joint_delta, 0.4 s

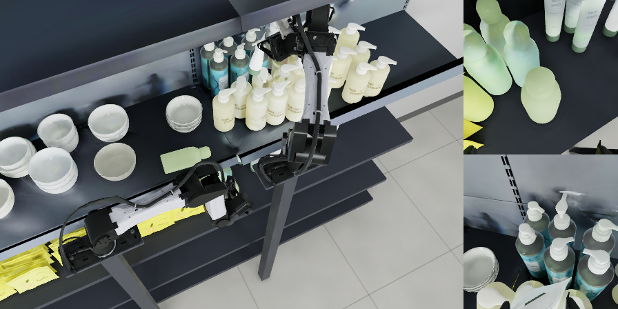R joints -32 50 65 -59 -46 -25, 239 -316 317, 81 35 -47, 33 -94 -14, 35. L joints -88 183 95 31 -41 -44, 130 -148 -301, 68 -39 -62, -51 -86 -1, 80. Camera -516 156 1116, 48 -23 -84, -43 -90 0

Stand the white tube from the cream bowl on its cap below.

R239545578302330234465 L500500500500500500499
